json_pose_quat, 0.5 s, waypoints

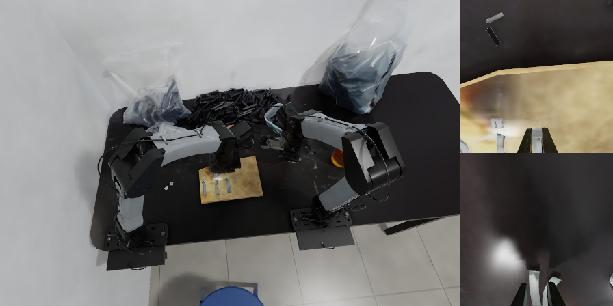R 237 -241 28, 8 0 -100, 93 -37 7, 20. L 194 -7 41, 2 -3 -100, 1 -100 3, 11. Camera -173 3 854, 47 -3 -88, -10 -100 -2
{"right": {"position": [0.237, -0.241, 0.028], "rotation": [0.023, 0.827, 0.560, 0.031], "gripper": 0.020}, "left": {"position": [0.194, -0.007, 0.041], "rotation": [0.017, 1.000, 0.006, 0.008], "gripper": 0.011}}

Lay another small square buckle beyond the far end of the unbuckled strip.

{"right": {"rotation": [0.014, 0.829, 0.558, 0.035], "gripper": 0.018}, "left": {"position": [0.192, -0.014, 0.036], "rotation": [0.014, 1.000, 0.013, 0.006], "gripper": 0.000}}
